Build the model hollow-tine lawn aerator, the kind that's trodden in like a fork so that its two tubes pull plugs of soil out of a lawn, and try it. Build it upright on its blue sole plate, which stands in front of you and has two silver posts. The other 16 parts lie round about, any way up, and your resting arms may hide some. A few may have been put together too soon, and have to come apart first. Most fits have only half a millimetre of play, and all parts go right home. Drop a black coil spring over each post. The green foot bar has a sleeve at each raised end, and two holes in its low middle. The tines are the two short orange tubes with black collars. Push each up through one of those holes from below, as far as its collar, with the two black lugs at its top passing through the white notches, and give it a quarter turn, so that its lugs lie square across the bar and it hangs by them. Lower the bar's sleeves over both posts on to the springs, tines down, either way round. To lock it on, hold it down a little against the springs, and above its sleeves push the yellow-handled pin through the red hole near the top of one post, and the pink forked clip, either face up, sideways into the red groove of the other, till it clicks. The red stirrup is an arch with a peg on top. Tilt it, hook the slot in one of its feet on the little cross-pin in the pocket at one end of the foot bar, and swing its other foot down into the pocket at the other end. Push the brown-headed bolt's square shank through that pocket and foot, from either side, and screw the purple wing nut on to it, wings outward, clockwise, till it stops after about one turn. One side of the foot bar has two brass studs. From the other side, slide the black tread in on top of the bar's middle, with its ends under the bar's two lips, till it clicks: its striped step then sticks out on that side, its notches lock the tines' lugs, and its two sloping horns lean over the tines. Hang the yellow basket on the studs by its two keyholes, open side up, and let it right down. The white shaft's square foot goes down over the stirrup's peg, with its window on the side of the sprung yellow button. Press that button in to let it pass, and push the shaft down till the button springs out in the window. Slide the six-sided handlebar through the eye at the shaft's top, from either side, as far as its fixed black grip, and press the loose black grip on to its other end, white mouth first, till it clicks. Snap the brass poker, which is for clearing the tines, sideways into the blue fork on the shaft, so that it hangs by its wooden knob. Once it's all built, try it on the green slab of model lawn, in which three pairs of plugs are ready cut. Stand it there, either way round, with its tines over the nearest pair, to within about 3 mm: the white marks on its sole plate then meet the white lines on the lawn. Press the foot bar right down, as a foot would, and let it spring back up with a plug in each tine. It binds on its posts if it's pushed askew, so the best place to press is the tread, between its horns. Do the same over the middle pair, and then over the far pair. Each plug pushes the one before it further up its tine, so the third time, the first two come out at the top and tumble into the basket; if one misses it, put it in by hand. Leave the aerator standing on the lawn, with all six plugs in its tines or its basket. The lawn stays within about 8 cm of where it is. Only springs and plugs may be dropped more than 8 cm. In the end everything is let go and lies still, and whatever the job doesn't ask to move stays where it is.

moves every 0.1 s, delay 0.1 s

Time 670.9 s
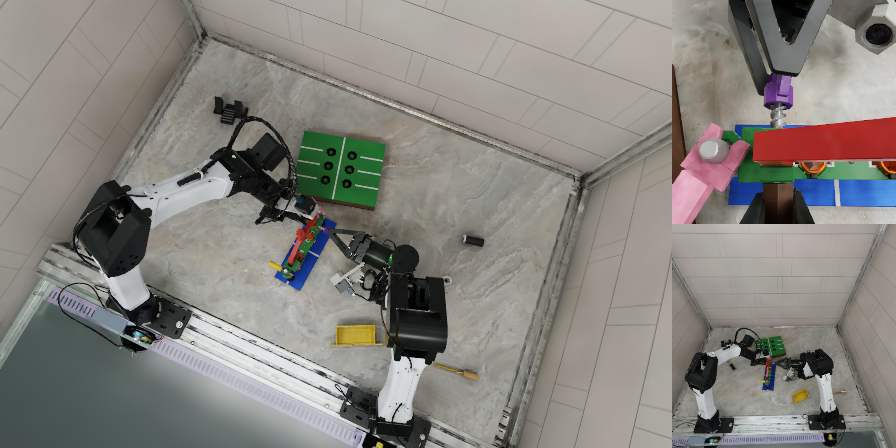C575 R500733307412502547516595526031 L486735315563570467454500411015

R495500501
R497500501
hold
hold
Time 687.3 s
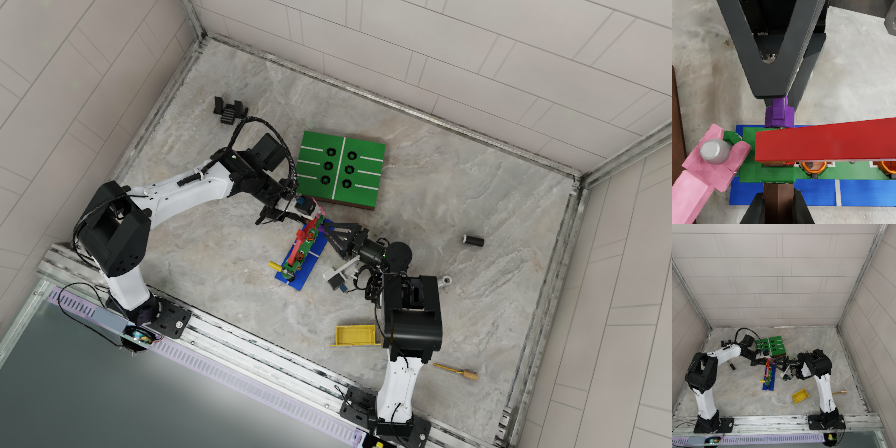C575 R497734309412503548498599490047 L486735315563570467453500411015

R500500500500500500495
R500500500500500500495
R500500500500500500495
R500500500500500500495
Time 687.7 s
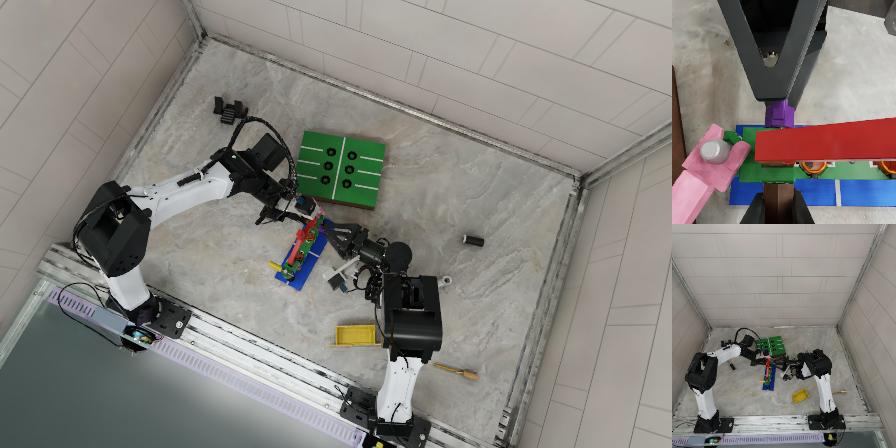C575 R497734309412503548498599490041 L486735315563570467453500411015

R500500500500500500495
R500500500500500500495
R500500500500500500495
R500500500500500500495
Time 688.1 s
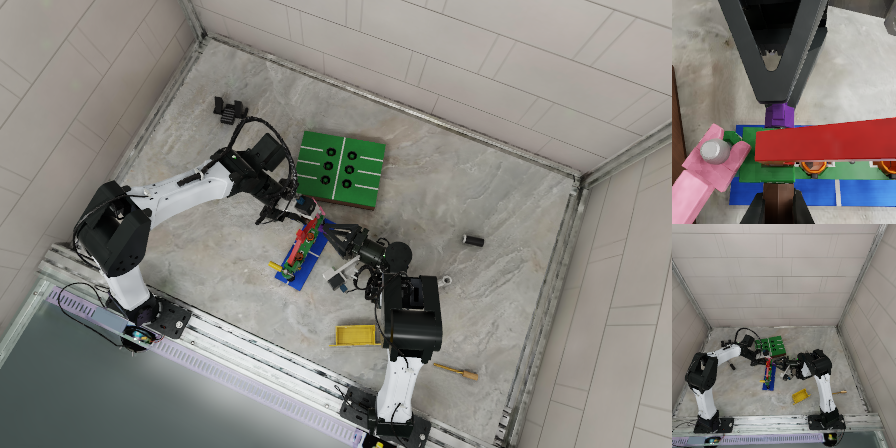C575 R497734309412503548498599490034 L486735314563570467453500411015

R500500500500500500495
R500500500500500500495
R500500500500500500495
R500500500500500500509
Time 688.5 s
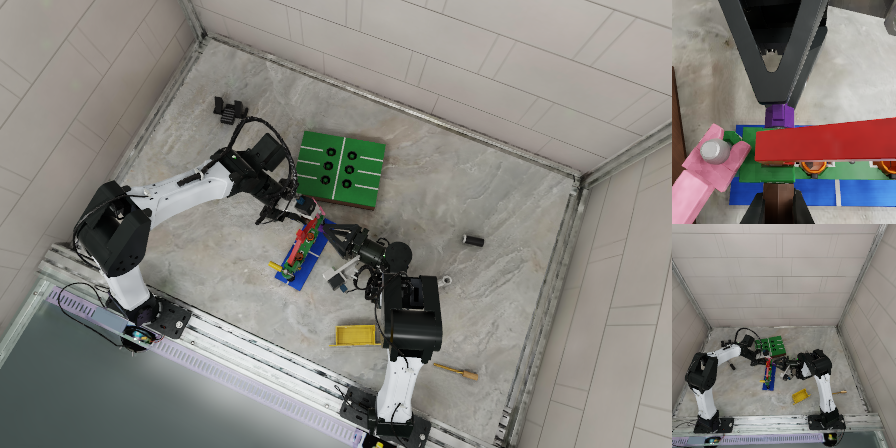C575 R497734309412503548498599490032 L486735314563570467453500411015

hold
hold
hold
R500500500486500508500
R500500500472500515500
